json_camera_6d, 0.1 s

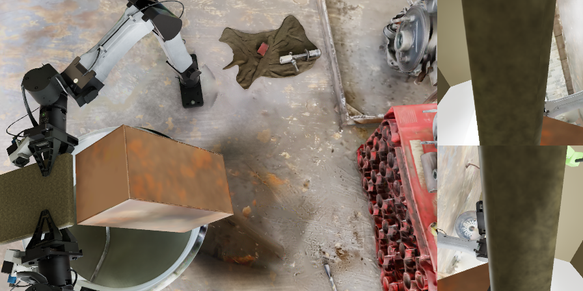R -341 143 825, -26 -89 37, -33 -28 -90, 20. L -354 58 862, 11 92 -38, 35 33 88, 19. Camera 1199, 0 -38 -92
{"right": {"position": [-0.341, 0.143, 0.825], "rotation": [-0.907, 0.355, 0.228, -0.335, -0.276, -0.901], "gripper": 0.020}, "left": {"position": [-0.354, 0.058, 0.862], "rotation": [-0.930, 0.230, 0.285, 0.350, 0.326, 0.878], "gripper": 0.019}}

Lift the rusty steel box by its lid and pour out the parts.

{"right": {"position": [-0.348, 0.156, 0.853], "rotation": [-0.885, 0.384, 0.265, -0.388, -0.291, -0.875], "gripper": 0.000}, "left": {"position": [-0.362, 0.071, 0.888], "rotation": [-0.919, 0.210, 0.333, 0.383, 0.281, 0.880], "gripper": 0.000}}
